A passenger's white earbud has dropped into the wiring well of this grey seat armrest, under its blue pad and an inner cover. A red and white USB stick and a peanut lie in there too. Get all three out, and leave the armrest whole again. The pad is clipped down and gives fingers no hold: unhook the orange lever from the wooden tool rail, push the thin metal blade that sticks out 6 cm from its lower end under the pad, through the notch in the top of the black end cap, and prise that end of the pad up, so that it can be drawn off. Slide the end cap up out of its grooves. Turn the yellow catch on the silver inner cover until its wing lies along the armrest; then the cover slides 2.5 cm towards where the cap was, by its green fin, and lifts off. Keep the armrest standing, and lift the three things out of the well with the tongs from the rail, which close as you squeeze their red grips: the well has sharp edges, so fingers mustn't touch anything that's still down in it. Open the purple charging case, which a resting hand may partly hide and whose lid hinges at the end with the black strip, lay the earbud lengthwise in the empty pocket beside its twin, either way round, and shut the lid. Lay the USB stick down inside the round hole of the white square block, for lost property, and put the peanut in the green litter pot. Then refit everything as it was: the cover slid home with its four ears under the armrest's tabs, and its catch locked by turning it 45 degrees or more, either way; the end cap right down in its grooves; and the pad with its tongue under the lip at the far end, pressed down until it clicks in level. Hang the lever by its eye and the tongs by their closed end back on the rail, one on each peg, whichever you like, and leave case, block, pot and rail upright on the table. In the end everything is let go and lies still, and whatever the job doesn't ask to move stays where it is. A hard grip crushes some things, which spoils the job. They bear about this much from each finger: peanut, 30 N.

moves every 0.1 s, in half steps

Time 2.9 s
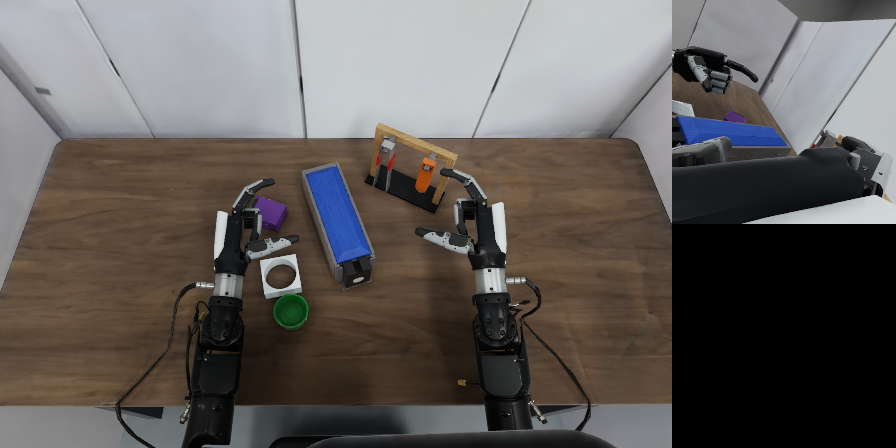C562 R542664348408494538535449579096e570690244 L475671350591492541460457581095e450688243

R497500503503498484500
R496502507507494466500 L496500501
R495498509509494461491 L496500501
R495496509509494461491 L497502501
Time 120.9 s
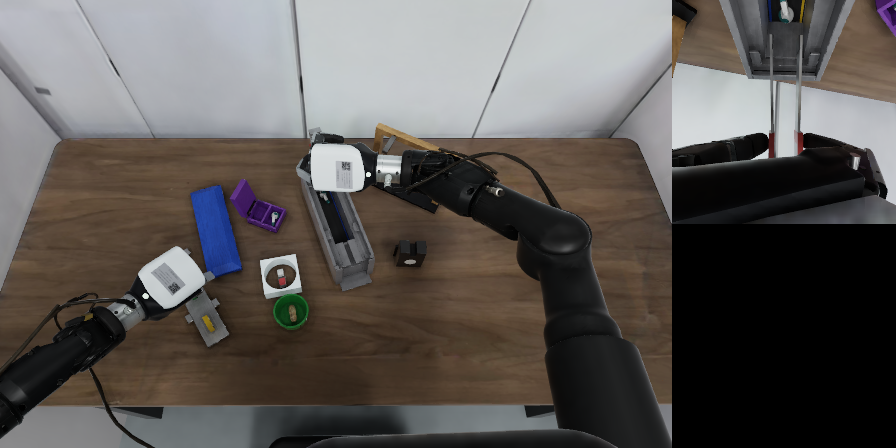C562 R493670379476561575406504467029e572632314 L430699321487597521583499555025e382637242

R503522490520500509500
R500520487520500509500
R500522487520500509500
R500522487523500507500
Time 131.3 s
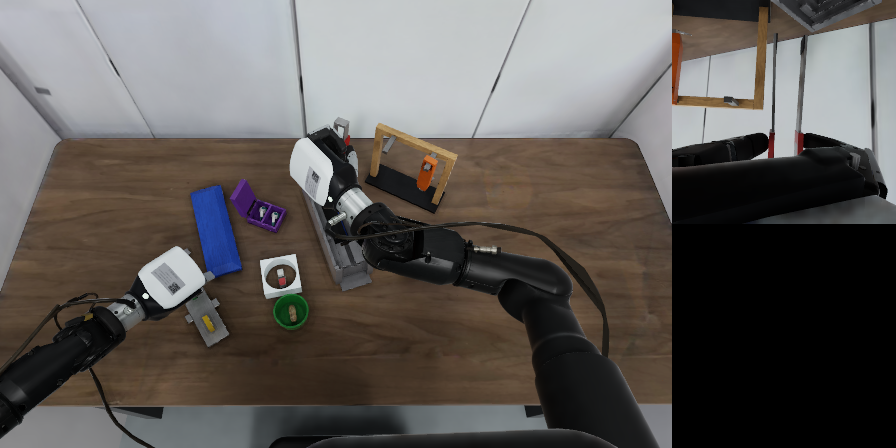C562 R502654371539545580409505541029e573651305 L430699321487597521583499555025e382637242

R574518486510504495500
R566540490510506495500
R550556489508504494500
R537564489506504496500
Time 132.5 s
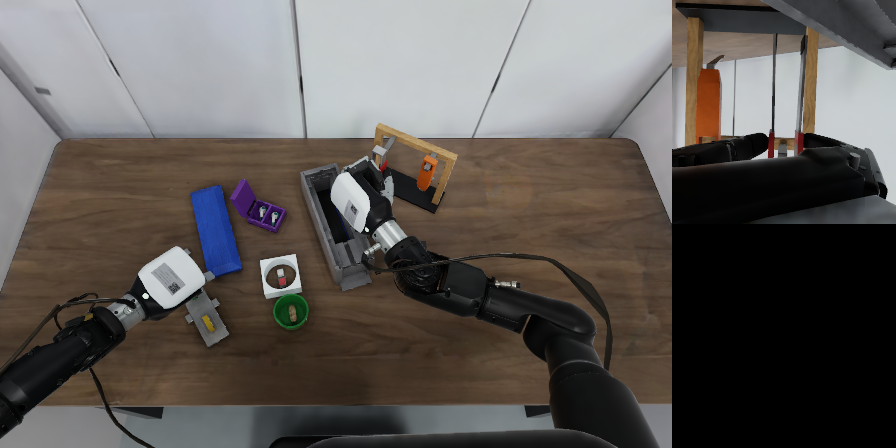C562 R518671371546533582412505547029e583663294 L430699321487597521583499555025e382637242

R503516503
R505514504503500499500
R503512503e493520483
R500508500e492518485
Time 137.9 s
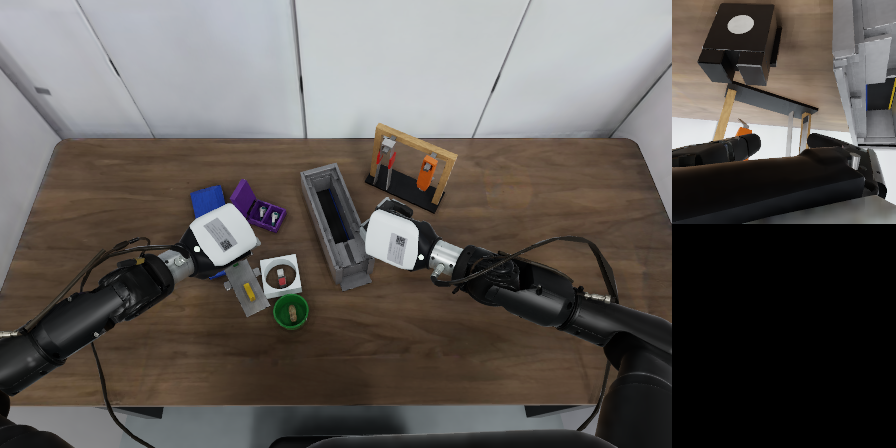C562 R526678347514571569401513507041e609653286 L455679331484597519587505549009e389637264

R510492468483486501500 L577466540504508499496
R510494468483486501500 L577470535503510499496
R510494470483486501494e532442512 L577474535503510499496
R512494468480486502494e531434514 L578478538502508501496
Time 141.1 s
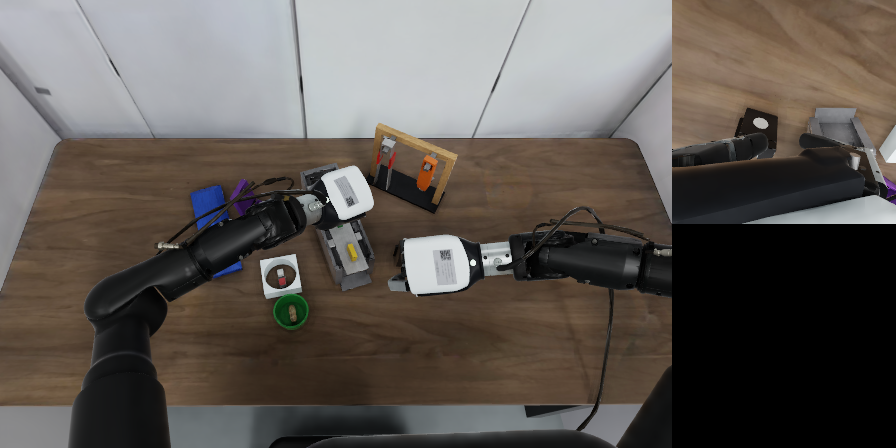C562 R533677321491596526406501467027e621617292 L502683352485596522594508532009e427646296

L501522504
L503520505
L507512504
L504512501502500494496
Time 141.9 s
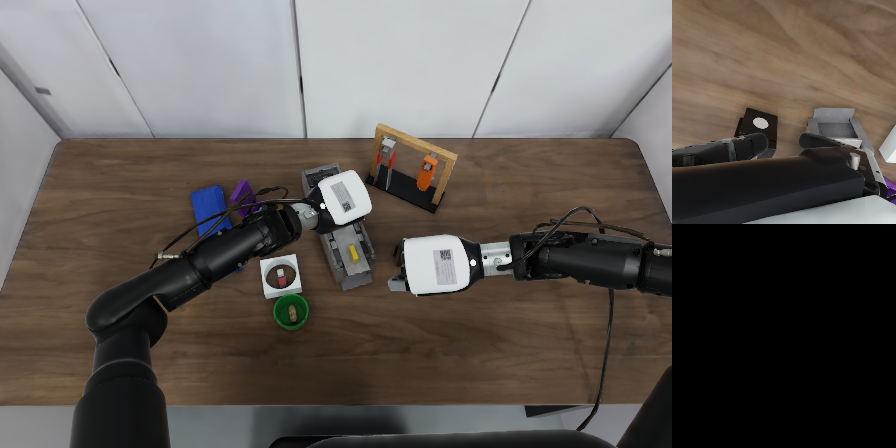C562 R533677321491596526406500467027e621617292 L502687353492596525595500531009e426650293

L494514498
L496516499
L498518499
L496514499
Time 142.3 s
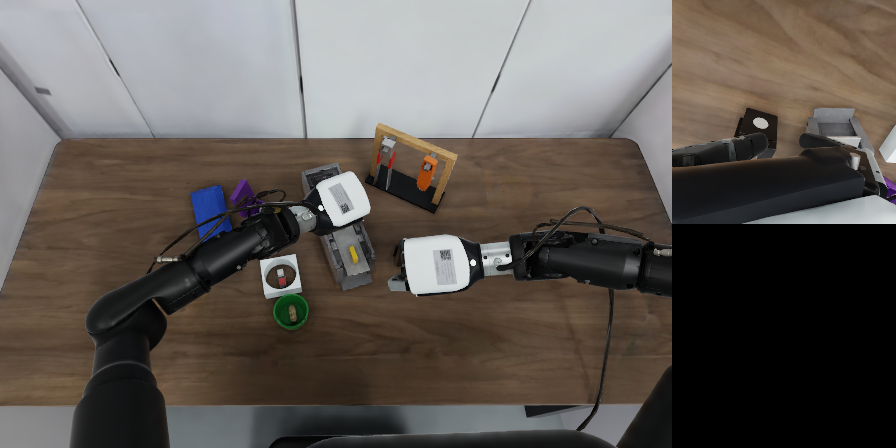C562 R533677321491596526406500467027e621617292 L503688353494596526595498530009e426651293

L496512499
L496512499
L496510499
L496510499
L496510499
L496508499
L498508499
L498506499
L496508499
L496504499
L498500499
L496500507
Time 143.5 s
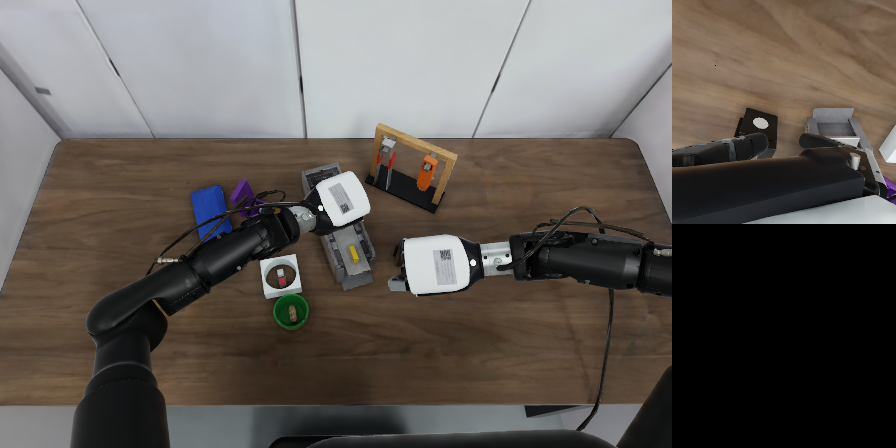C562 R533677321491596526406500467027e621617292 L503688354494596526595497531009e426651292

L493500515497502501496
L491500520
L492500518
L494500513
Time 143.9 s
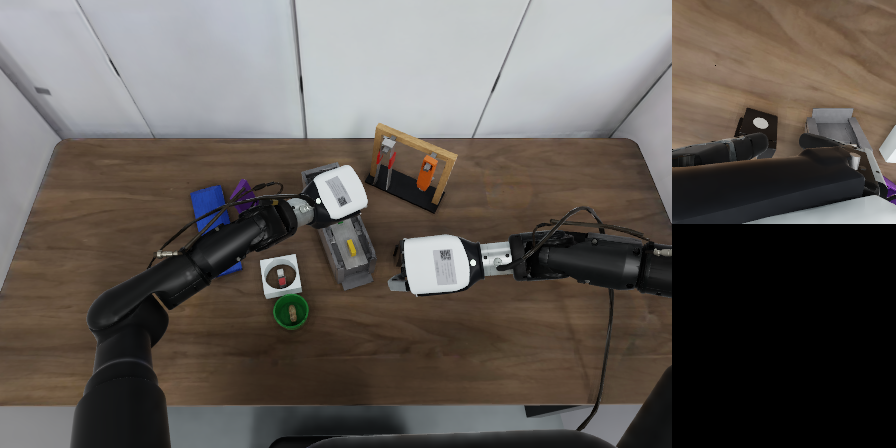C562 R533677321491596526406500467027e621617292 L501688357494596526595498531009e426649294

L494500513
L494498513
L494500513
L498500508e497484510
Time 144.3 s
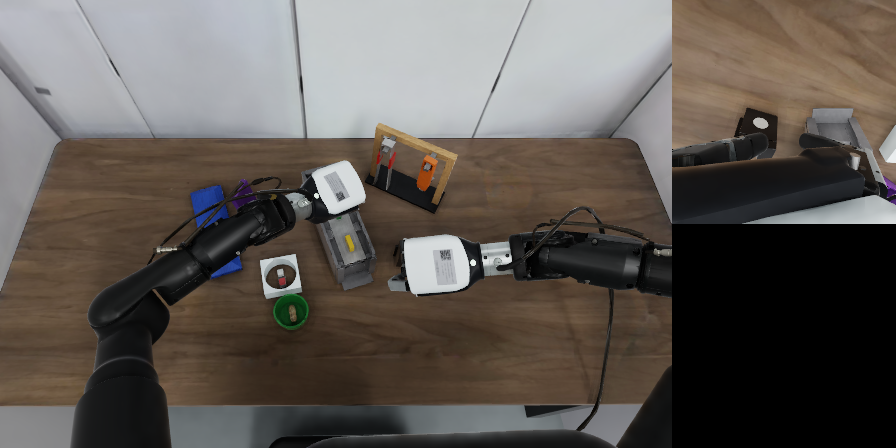C562 R533677321491596526406500467027e621617292 L501688359494596526595498531009e427648295

Le496486507
hold
hold
hold
hold
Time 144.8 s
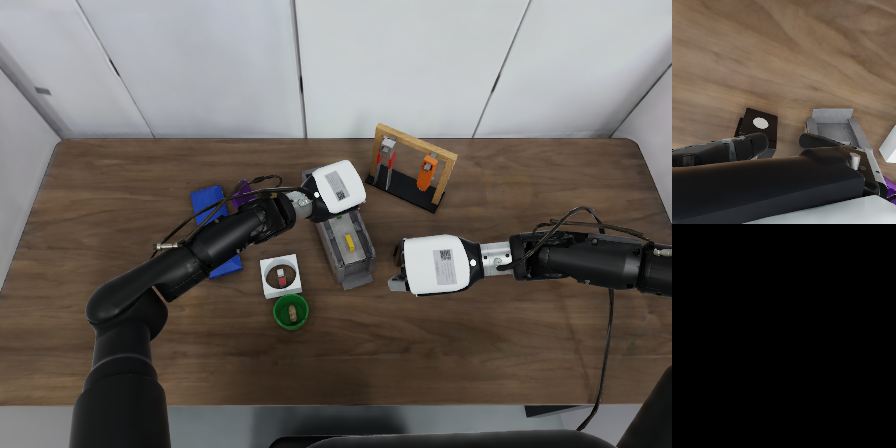C562 R533677321491596526406500467027e621617292 L501688359494597525595498530009e427647295

L498500499500500500528
L498500499500500500528
L500500500500500500515
L502496501501500498505
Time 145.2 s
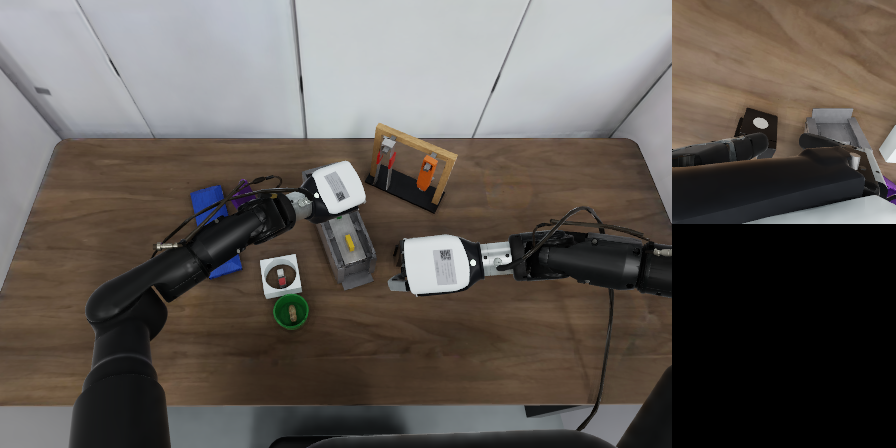C562 R533677321491596526406500467027e620617293 L501688359493597525595499530023e427647295

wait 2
R476492515 L500484500
R453484533 L498470499
R446482537 L496468501501498503500
R443488540e444484549 L483464507494492500508
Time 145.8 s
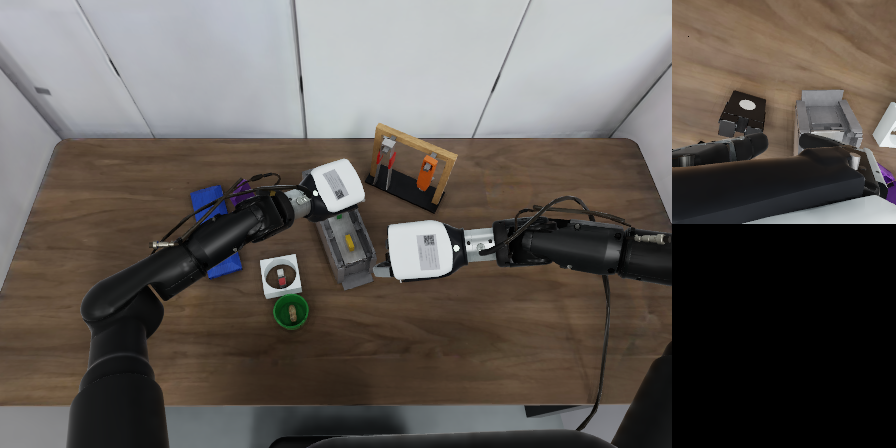C562 R526674327491596525405500468027e615617298 L500686358493597523595500532024e425645296

R442498542e437484551 L474462508487486496508
R449502540 L471464512489484496506
R449510540 L466472514487482494507
R445520541 L463480511482480492506
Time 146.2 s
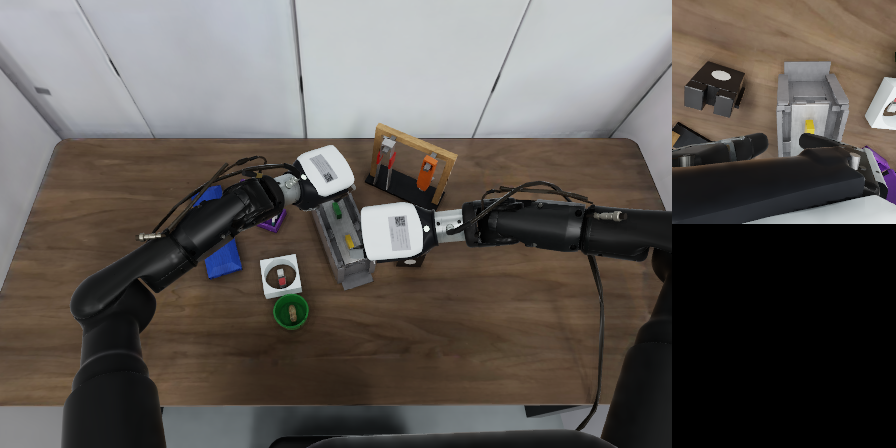C562 R516675336491596527405500468027e604616306 L495681359495599511591500542029e423642296

R449522534e438502535 L462486513483482494505
R455534528e438508530 L459486516483480493508
R459548531 L458484514480478489508
R472540522 L465486512485484493506
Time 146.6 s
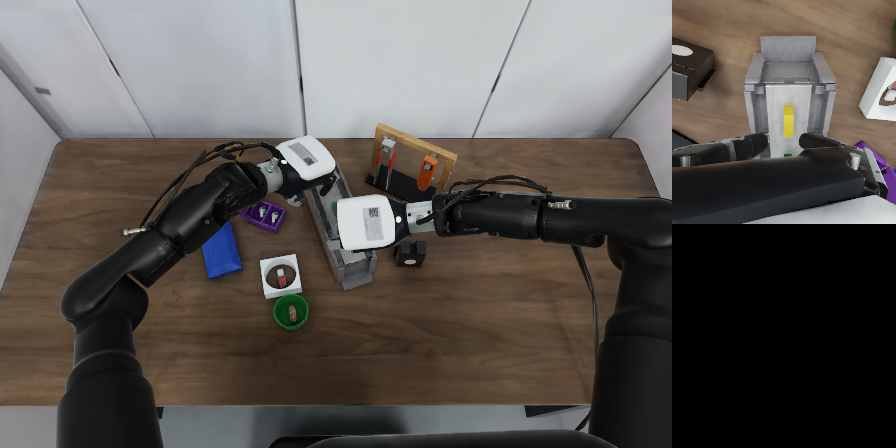C562 R507681341491596526405500468027e594618311 L488679361501600497585501553034e421641296

R487522508 L460488512484482491509
R496512499 L455488510480478485508
R501508498e490486505 L445490514476474482510
R501506496e489484507 L442492517476474482509
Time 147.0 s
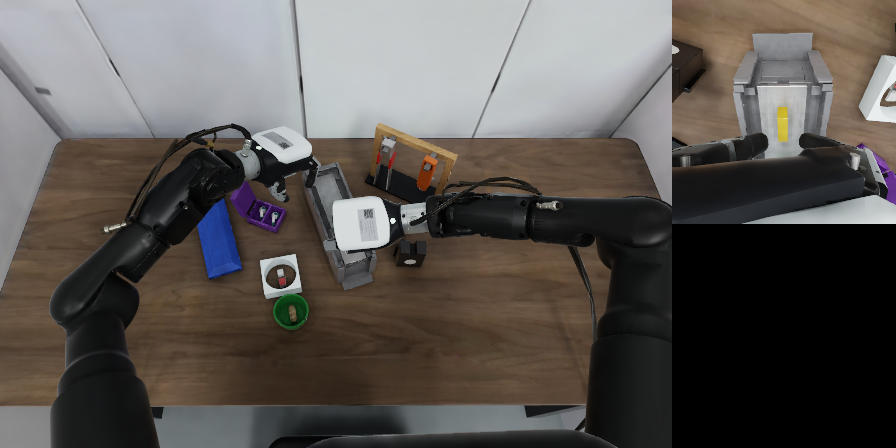C562 R507684342492596526405500468027e591619312 L481676363513598484576500564042e419639295

L441498513476474482510
L443502509477474480508
L443504509478474478510
L442506511478476478509
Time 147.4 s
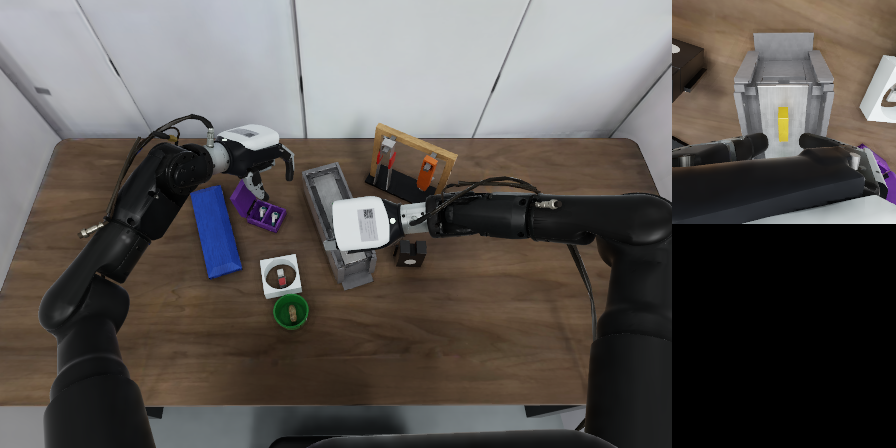C562 R506683342491596526405500468027e590618312 L471676366532591472564501577050e416639294

L442506511478476476511
Re490484505 L444506511481476475509
Re490482505 L444510511483476474510
L444512509484476472508
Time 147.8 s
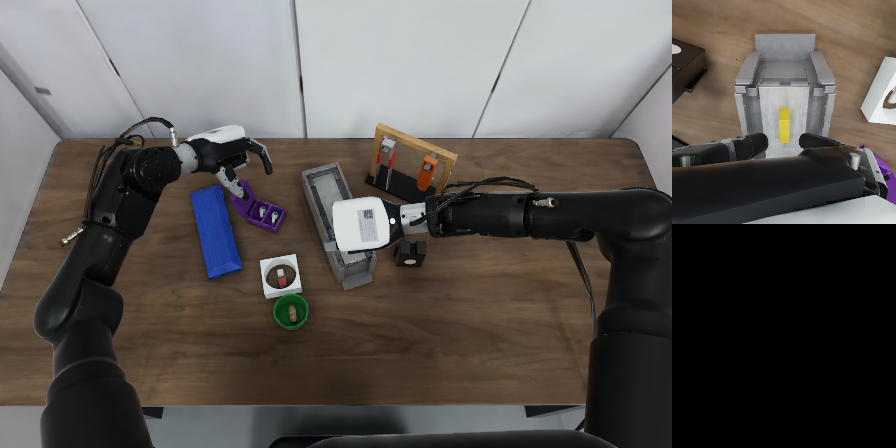C562 R506684342492596526405501467027e589616313 L461676368553579468551501586060e414640292

L463510503490486484506
L468512502492488485509
L470508503492488480508
L471508505492488480505
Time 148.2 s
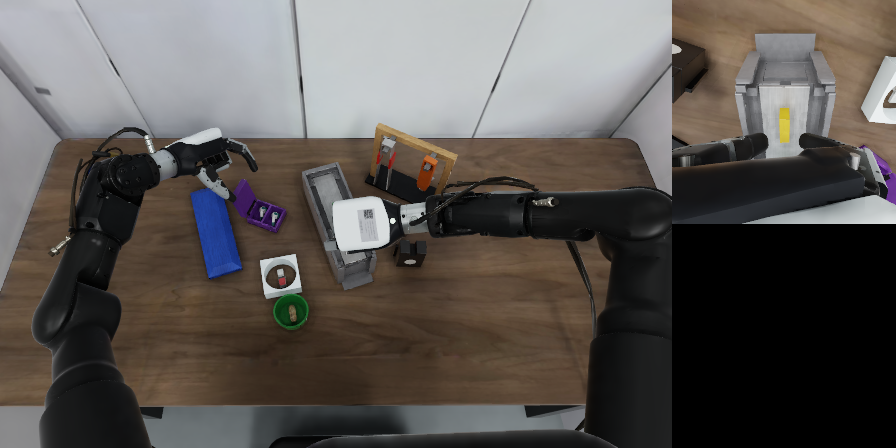C562 R507684342492596526405501468027e589616313 L454678370565570470542500591065e413642291

L480516502494490487506
L492518499497494491506
Re492490504 L499518497498496493505
Re492488504 L498514499498496493500
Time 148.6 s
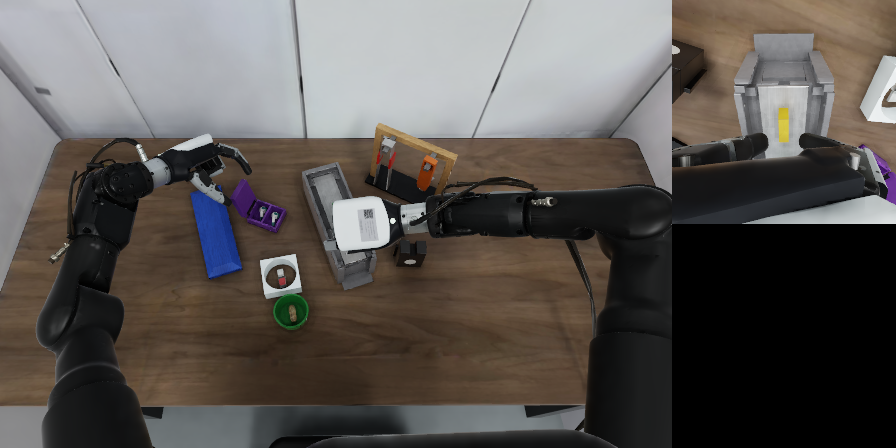C562 R506683342492596526405500468027e589615313 L451681370570565471538501593067e414643290

L496514501498496493500
L496514501498498493500
L497510501500498494500
L502504501
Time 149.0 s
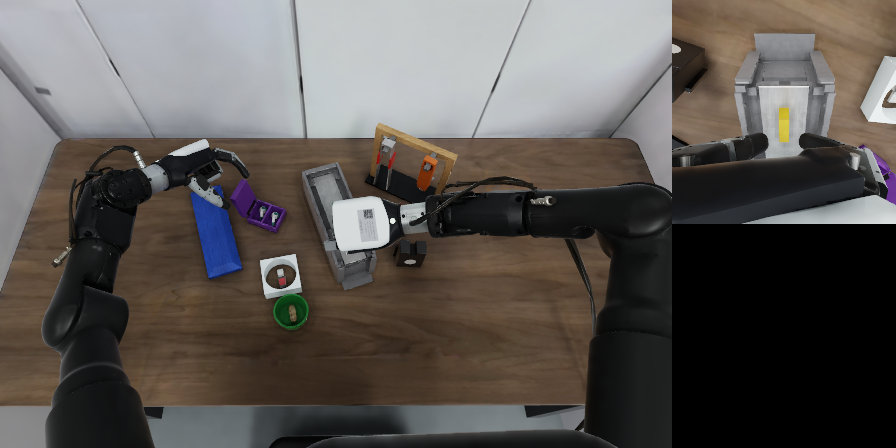C562 R506683342492596526405501468027e588614313 L450684370573562472535501594067e415644290

L504498501
hold
L504498501
L504496499
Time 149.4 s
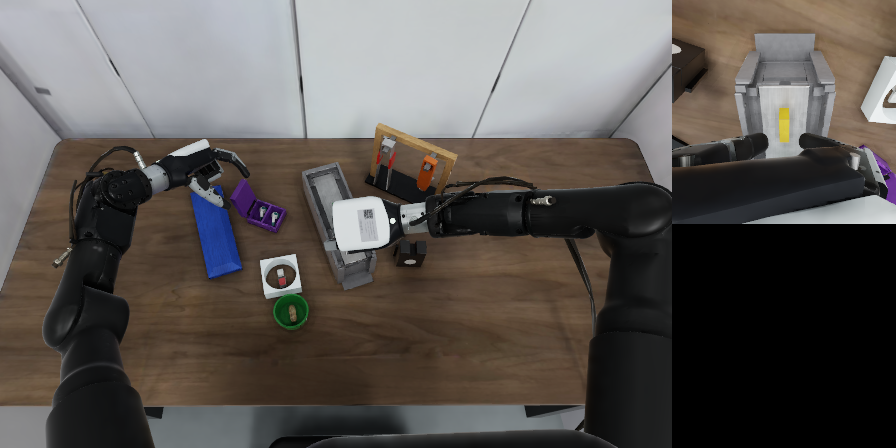C562 R506683342492596526405501468027e588614313 L450684370573562472535500593067e415644290

hold
hold
hold
hold
R500510500500498500494
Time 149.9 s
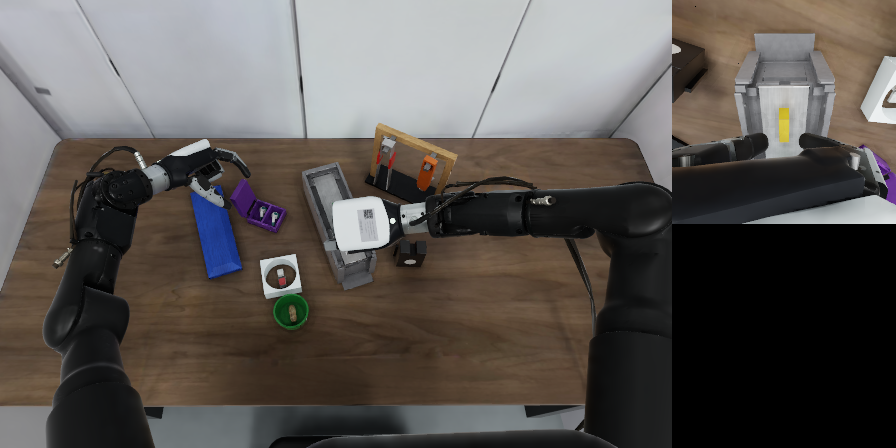C562 R506683342491596526406500467025e588614314 L451684370574562472536500593067e415644290

R500518500500498500494
R504518501
R506520500
R506522500
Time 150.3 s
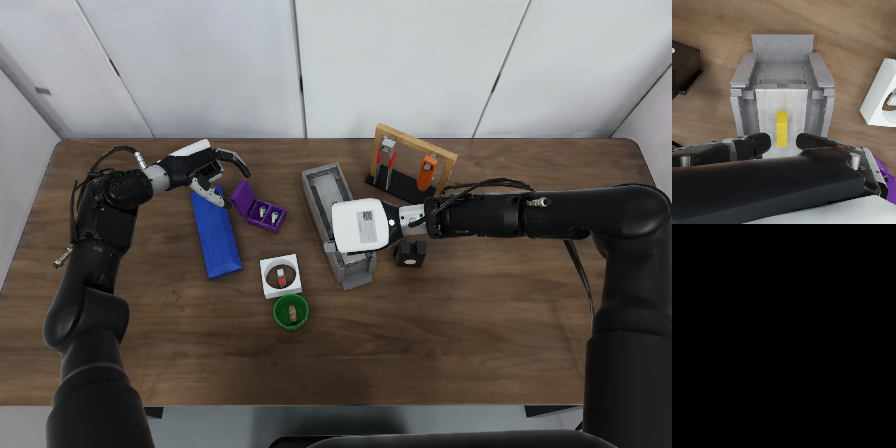C562 R506685342491596526406500467021e587616314 L451684369574562472536500593067e415644290

R504522499
R504518499
R504512499
R504508501500500500482
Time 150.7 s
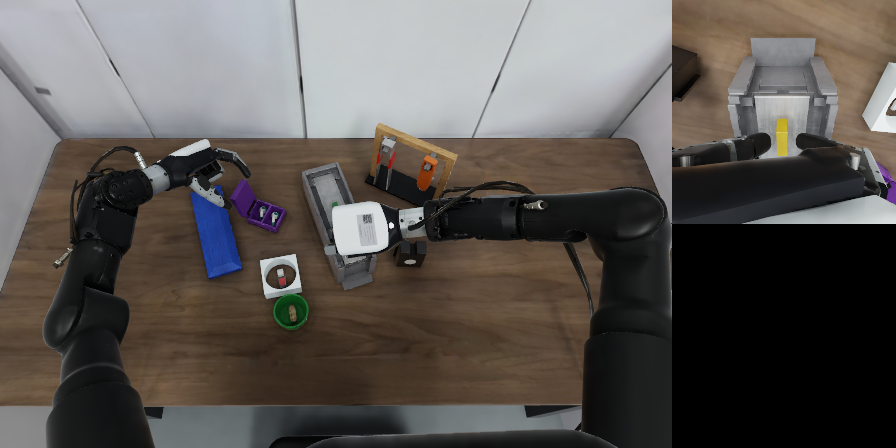C562 R506687342491596526406500467015e587617314 L451684369574562472536500593067e415644290

R504508501500500500482
R504508499
R504506501
R502506501
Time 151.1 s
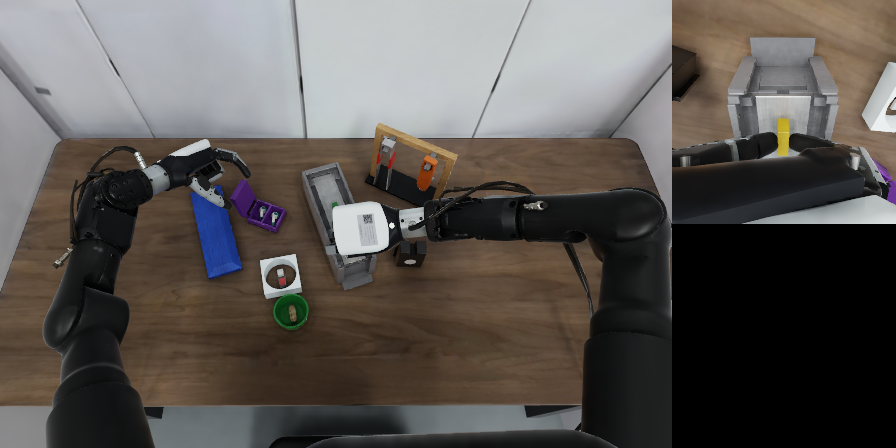C562 R506687342490596526406499466009e587618313 L451684370574562472536500593067e415644290

R504504499499514497497
R506504502499528497497
R506504500498536499497
R505504497500536500497
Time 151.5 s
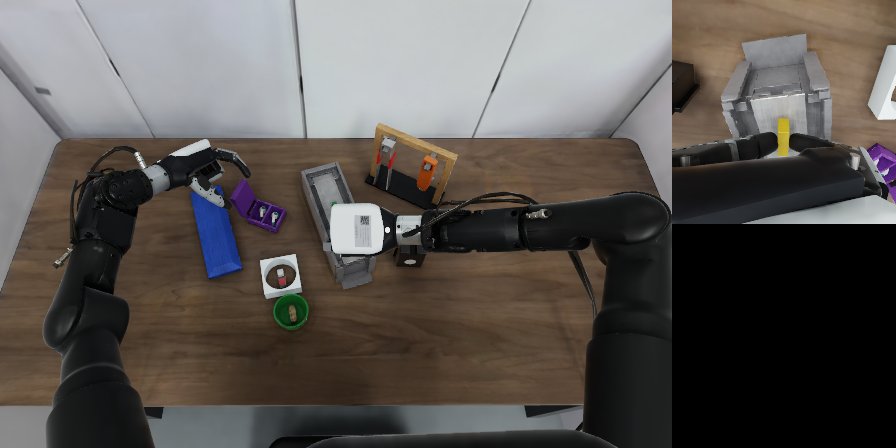C562 R506687342495596527401500483009e589619313 L451684370574562472536500593067e415644290

R504504495500534500497
R502504494498534499497
R500504494496534499497e511548487
R500504494496534501497e512568481
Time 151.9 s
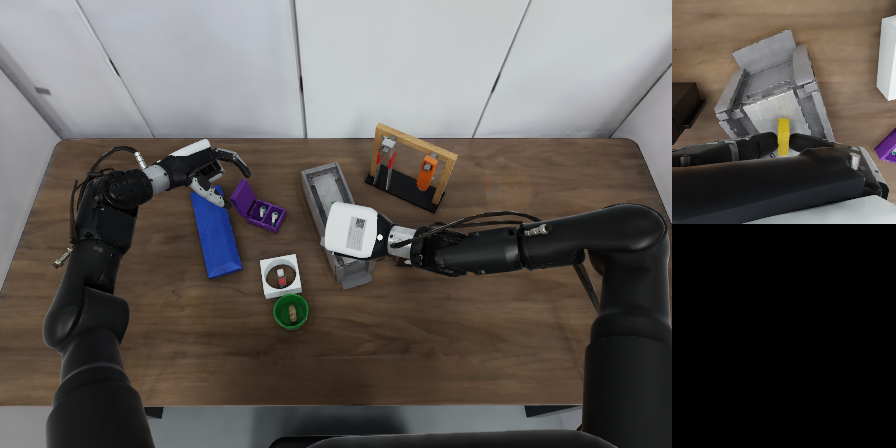C562 R506687342503596529400501507008e590625311 L451684370574562472536500593067e415644290

R501504492497536503497
R500504494497536503497
R501506492494536504497
R501506492494536504497
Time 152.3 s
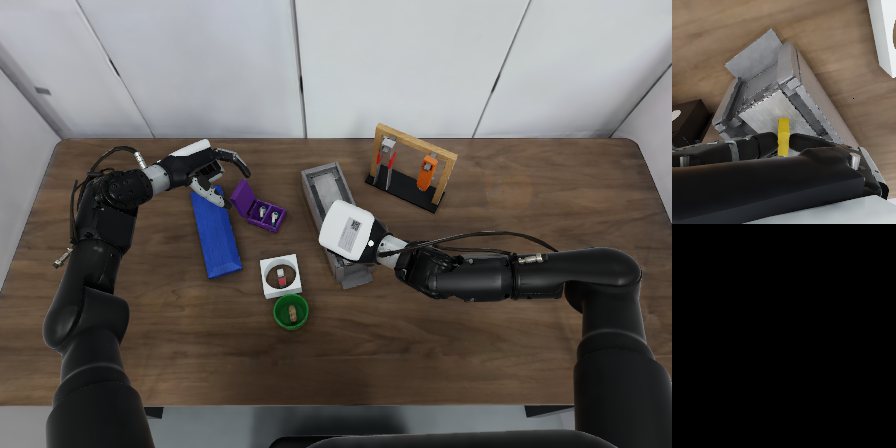C562 R506687342510595528405501530008e590643305 L451684370574562472536500593067e415644290

R499506491494538504497e469608448
R499506491494536504497e457600450
R497506491494536504497
R497506491494534504497
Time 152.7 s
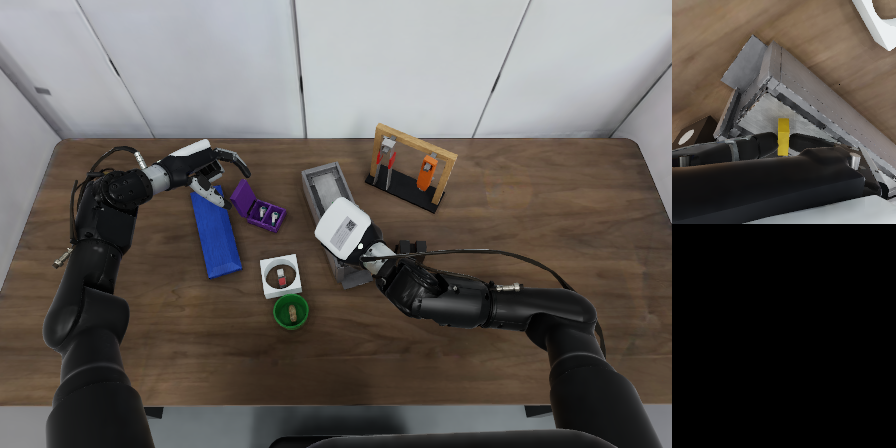C562 R506687342516596525415501553008e582660297 L451684369574562472536500593067e415644290

R497506491495520503497
R496506492495506503497e487522483
R499504496e497512491
R503504497
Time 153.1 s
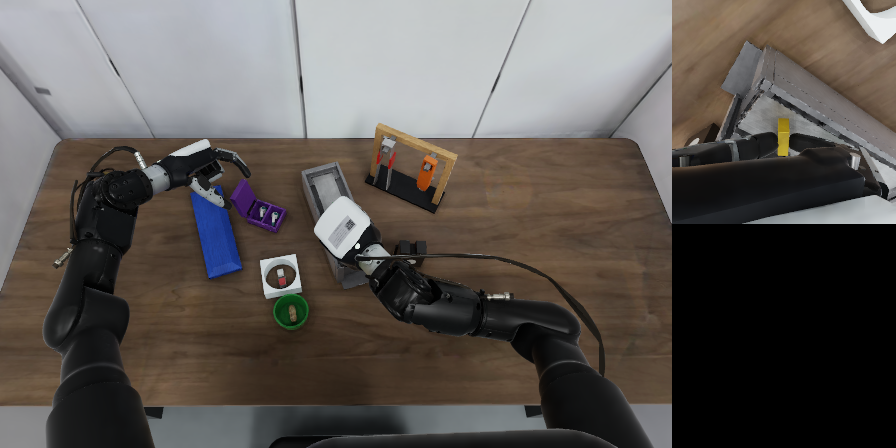C562 R506687342516596523419500558008e579664294 L451684370574562472536500593067e415644290

R503504497
R503504497
R503504499
R503504499
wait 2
R501502498500500500526 L502514501500500500494
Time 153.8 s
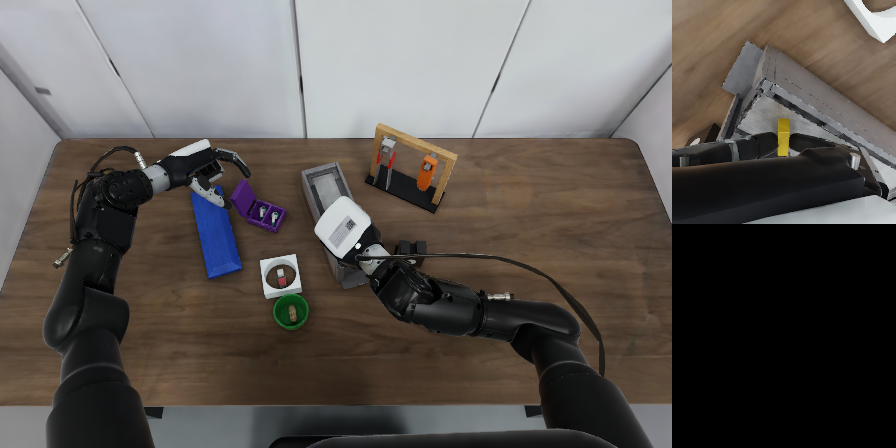C562 R506687342516596522419500558010e579665293 L451684370574562472536500593067e415645290

R501502498500500500526 L502528501499500502494
R499502497500500500512e490524478 L507536498499500502489
R497494503502500501505e485530474 L512536495500500500490
R497476503 L510526495
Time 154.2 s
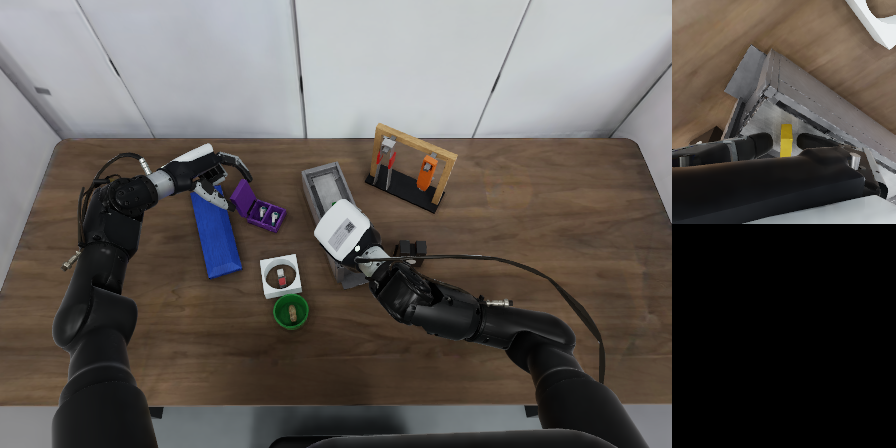C562 R506689341517596521419502558021e578667291 L452688370574561473535498594059e417646291

R501460503 L506518496
R518444510497488503511 L501508498499502502460
R535438516492476506511e548476509 L501504498499502502460
R558440534494474504514e570466506 L505502497503500516460
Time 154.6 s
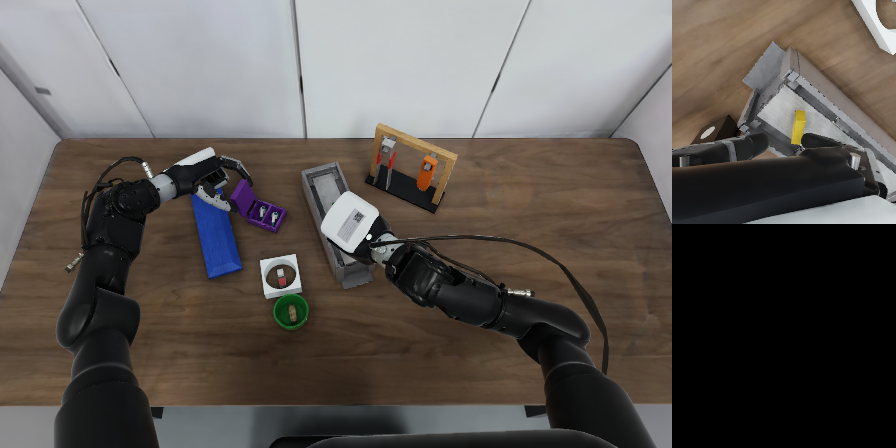C562 R510681340513598514412504548031e584663293 L452689370573563473535499594051e417647290

R564448536493474508511 L508502494509500530460
R569464535492474506514 L512500489514500534460
R570472537492474506511 L513502487512502533490
R569484535490472505515 L513502485512502535490
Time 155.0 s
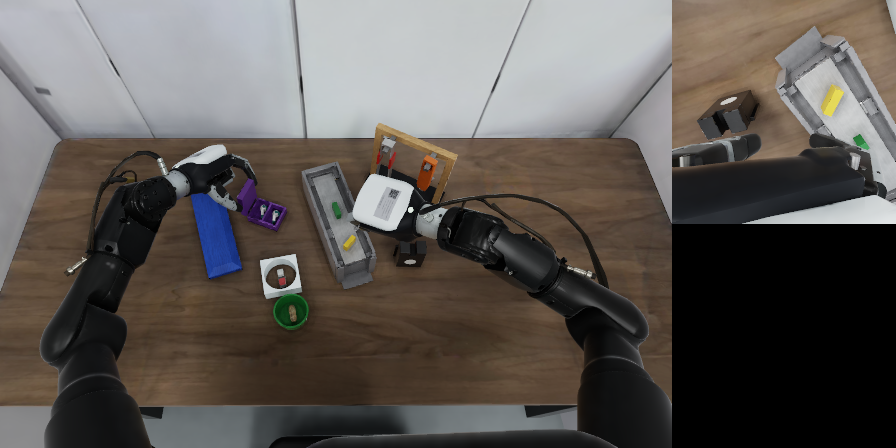C562 R521677343504600505404503528045e599652294 L455689369557580480535498594051e413649286

R569490533488472505512 L514502488512502535490
R567500532488474505518e560406517 L515506486512502533490
R566506530488472505515e558318542 L519506485510502533490
R563522514492474499513 L517506487510502533490
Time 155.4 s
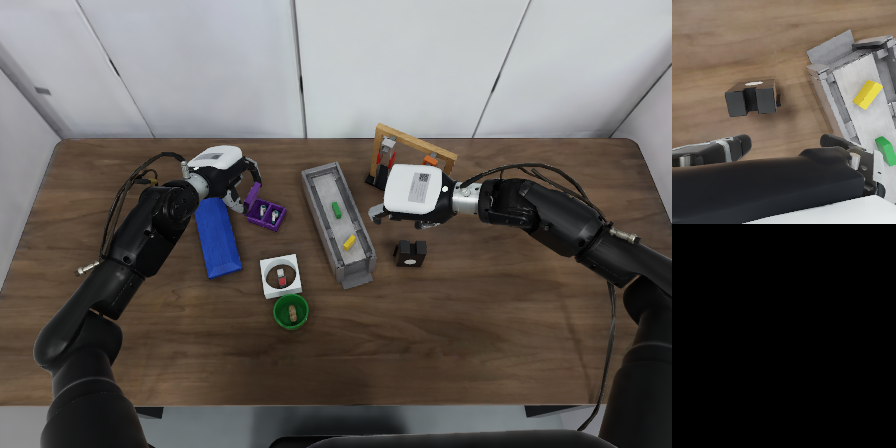C562 R530678347497600495401497510063e609634298 L458689368537592488535498594051e412649284

R559532500493476496508 L517506487510502533490
R540524494496482494505 L519508487510502535490e518518502
R523512495498490493500 L519508487510504535490e527524502
R504498495499494497500e485460514 L527510488510502528490
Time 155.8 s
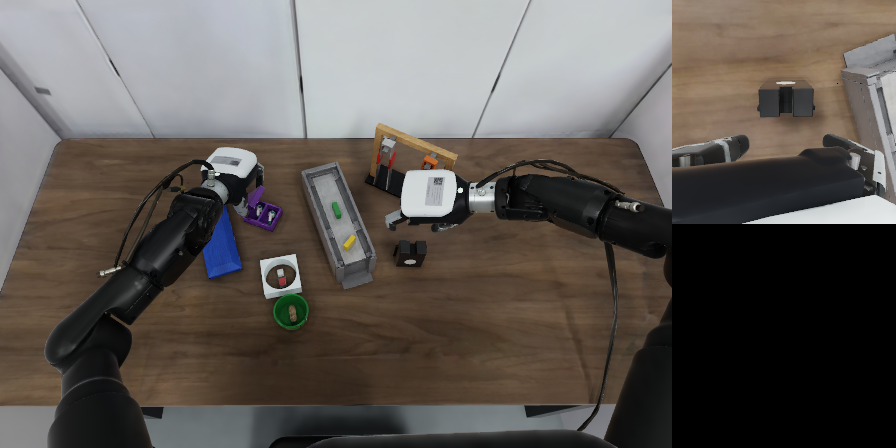C562 R537682347500600492400500504066e609616303 L458690367511599497535499594051e415652285

R491492495e486468512 L525514487509502530490
R493494496500494500500 L527514488509502530490
R489494494 L528518486510500528490e550548489
R487494494 L526518485510500528490e548544488
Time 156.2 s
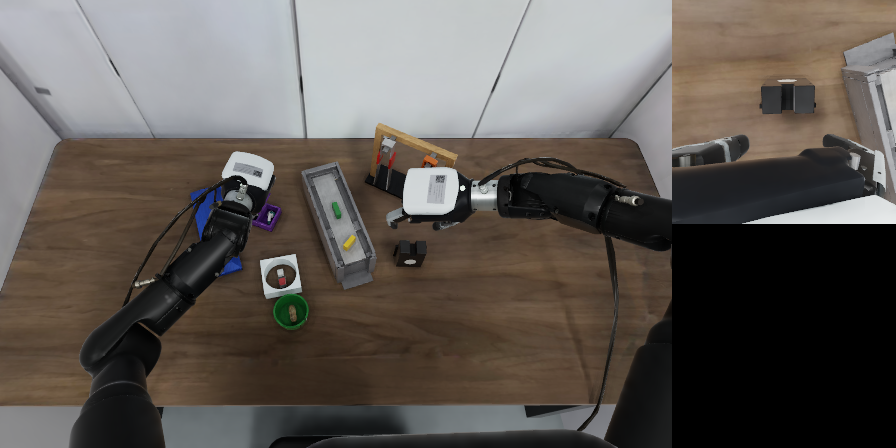C562 R538681347500600493400500503066e607612304 L460692366486599507535499594051e423659284

R491498495e486480510 L526518485508502528490
R496500494e484474512 L525520487507504530490
L524520491510504533490e545532490
R499496504 L522522490511502531490e551538485
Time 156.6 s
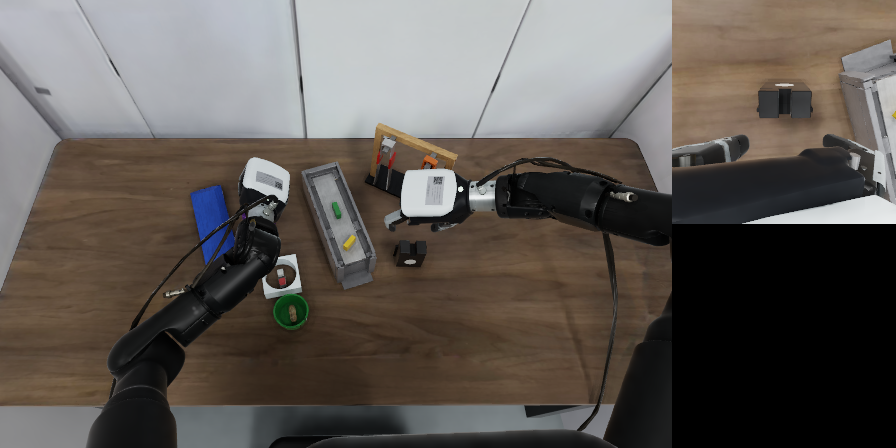C562 R537681346500600492400500501066e606610305 L463693365465592517536497593051e431665282

L523526488507502530490
L519528487507500530490
Re484474510 L516524490508500532490e549534478
Re484472510 L515522492508500528490e551536472
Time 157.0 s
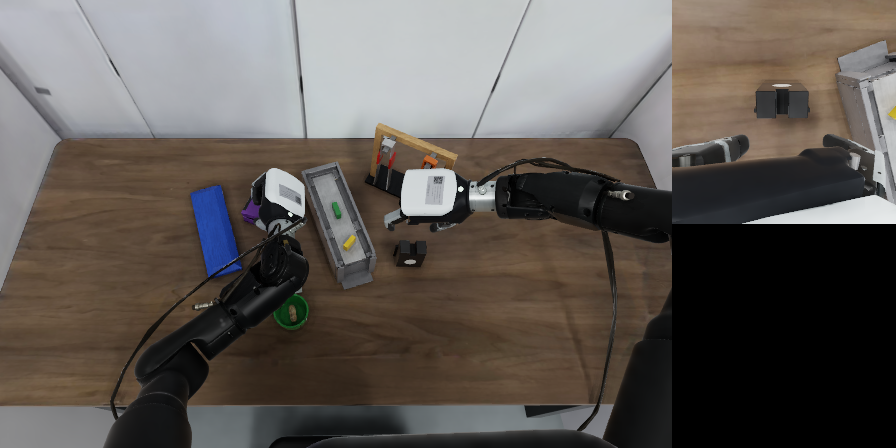C562 R537681346499600492400499502066e605608306 L465696364445580524537498593051e438670280

L516528488504500520490
L511526491503500516490
L506520496504500514490
L506516496499500508490e526520479
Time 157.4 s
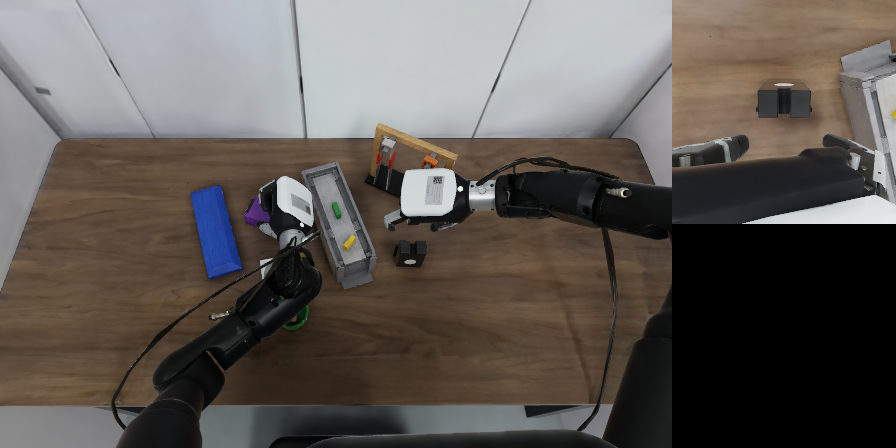C562 R537681346500600492400500501066e604606306 L465698364436572527537498593051e444673277

Re490484505 L506512496e521516481
Re490486505 L506514494
L502510494
L502510494
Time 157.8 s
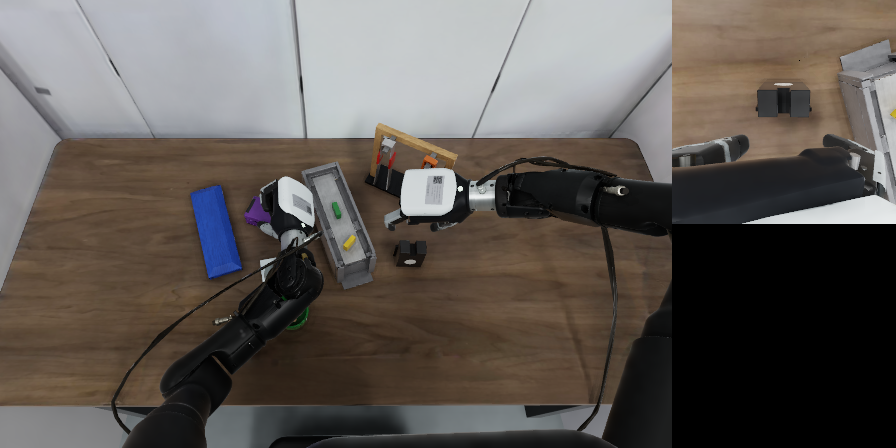C562 R537681346500600492400500501066e603605307 L466698364436572527536497593051e446675275

L501510496
L501510496
L501510496
L501510496
R500512473 L501508496498500499529
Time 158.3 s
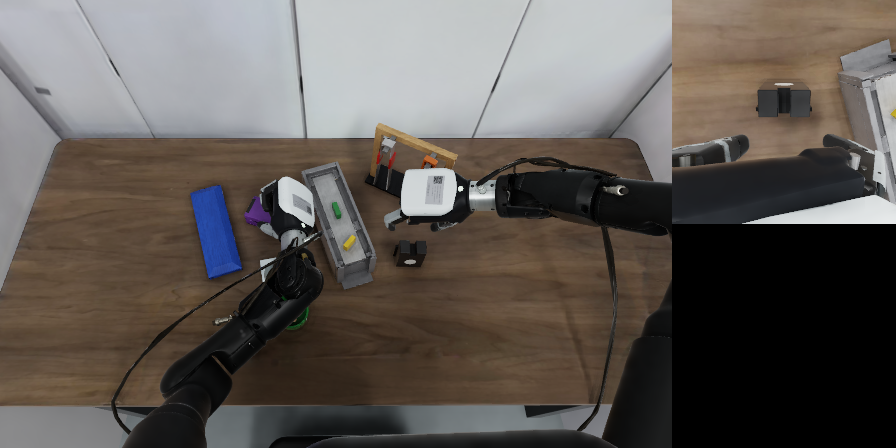C562 R537681346499600493400500502066e603605307 L466699364436572527536498593051e446675275

R503526446501502498500 L501508496498500499529
R501538439499500497484 L501492496498500499516
R507546447497498497484 L498462506504500501506e514510488
R504532468496498499495 L498452508e521512486
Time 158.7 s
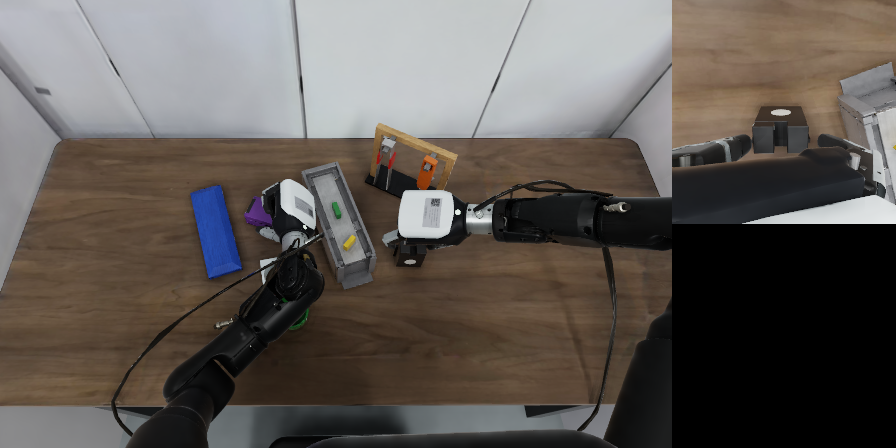C562 R536686338500600493400500502058e605607305 L466698363435571525537501593065e446676274

R504518482 L498456506504498495500
R502510492 L492456493498508493506
R502508494 L481444488495516490506
R502508494500498500460 L461448483493520489506e435496485
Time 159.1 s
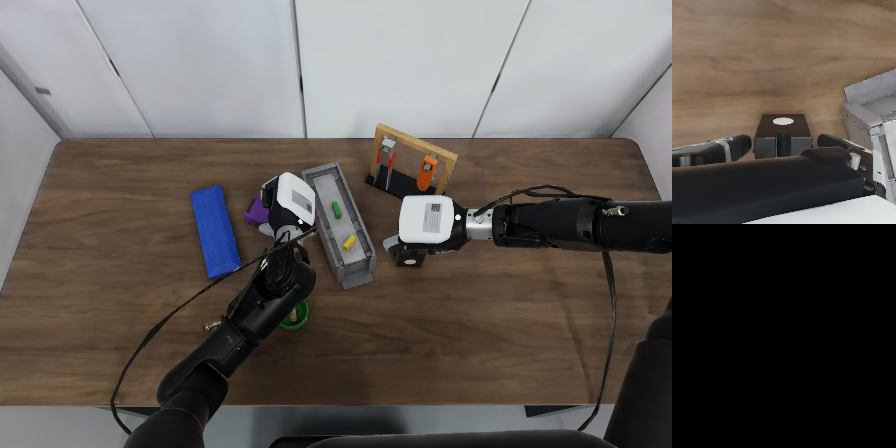C562 R536688337500600492400500502054e605607305 L467692360442577527546503589068e443676273

R502506494500498500460e492494504 L451458482493522489505e427494478
R497476489500498500460e498472499 L452470478492524487507
R496448486499498497460 L450472480494526487506
R477444467500490500460 L451472484495522490506
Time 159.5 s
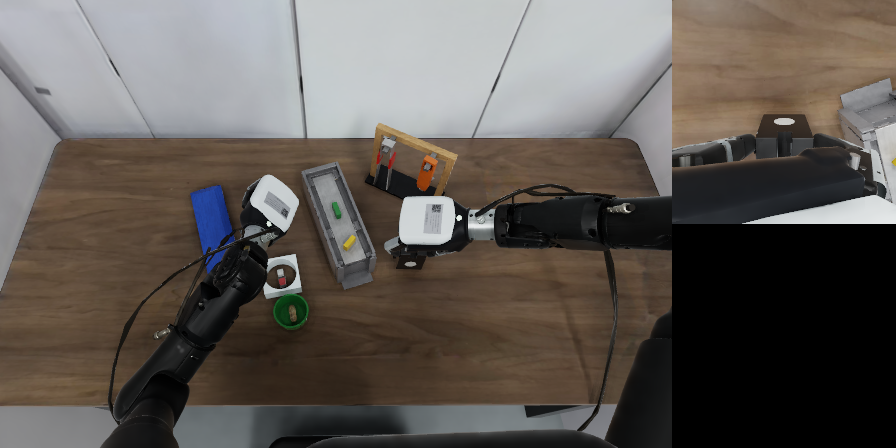C562 R536684335500600492400501501049e605604305 L462689355457586529563506578071e429673269

R467454453504486501490 L452476486496520494506
R467472447502486501490 L461480491497516495505e425460497
R459472451500482500490 L463484492496514494506e423454496
R451466457500478500490 L459488491495516496506
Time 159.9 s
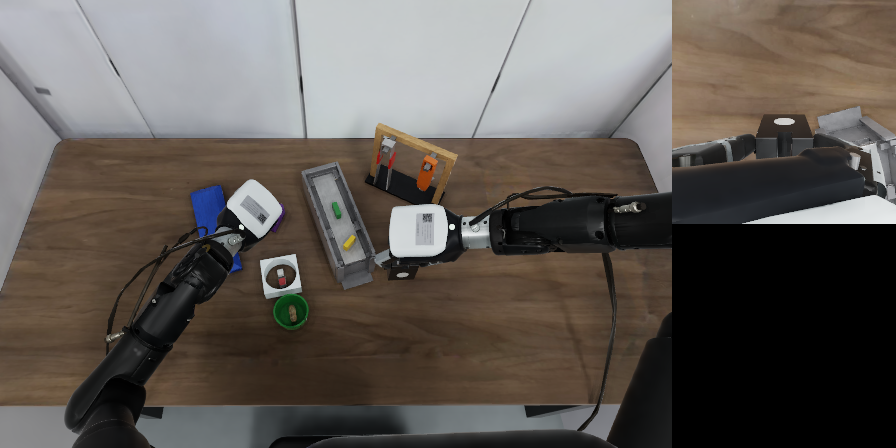C562 R530678326501600492400501492049e604599305 L458688351468590528573505568075e415667266

R447464462502478501490 L462486494497516497505
R442460479502476501490 L461490491495516496506
R439458495500474500490 L459494489494518494505e428438494
R443462507502478501490 L462494494496514494500e432434497
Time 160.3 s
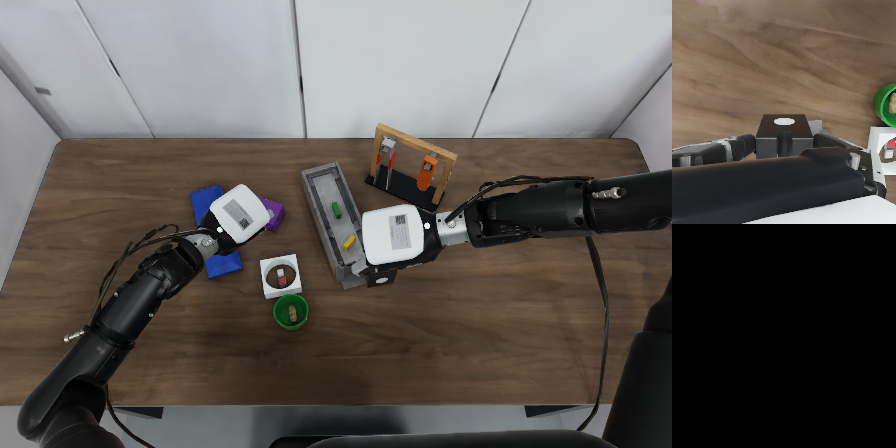C562 R519671322503600492403501477049e597595309 L454689347478594526583503556078e405660264

R449474528504480501490 L451500490492516498506
R453484535501482503490 L457498490492520493506
R467492531502488501490 L464496495495514496500
R485496514e468484508 L464502495495514496506e461440504
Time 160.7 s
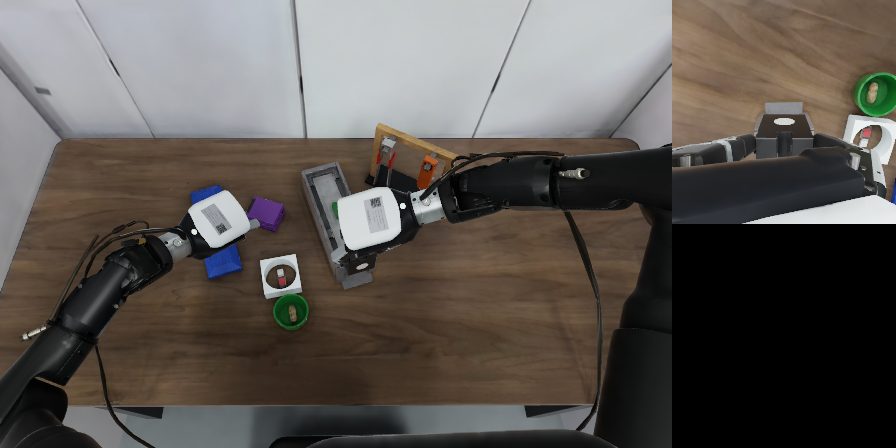C562 R511669327502600492406499467049e588594312 L449690343488597522589501545081e397651263

R497498503e478478503 L471502491494520494506e461434509
L464502495494514500505
R501498503 L468504502497506501505
R499496502 L484506503501506498500
